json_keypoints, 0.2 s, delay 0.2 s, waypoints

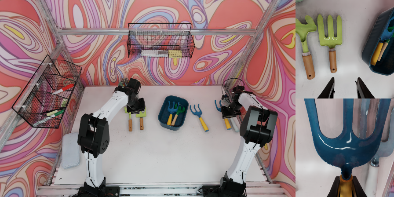R 425 -440 49, 13 -2 -99, 5 -100 3, 19. L 411 104 140, 22 -32 -92, 3 -94 34, 36. Camera -123 67 899, 64 -1 -77, -1 -100 0
{"right": {"points": [409.6, -437.1, 168.1, 424.0, -420.4, 48.5, 425.7, -459.3, 49.6]}, "left": {"points": [384.7, 142.8, 250.1, 412.1, 77.6, 149.2, 410.5, 130.3, 130.3]}}

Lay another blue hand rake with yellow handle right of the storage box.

{"right": {"points": [411.9, -437.2, 152.2, 425.5, -426.1, 33.0, 426.8, -446.1, 33.0]}, "left": {"points": [385.0, 141.9, 251.1, 412.2, 77.3, 149.7, 410.5, 130.4, 131.1]}}
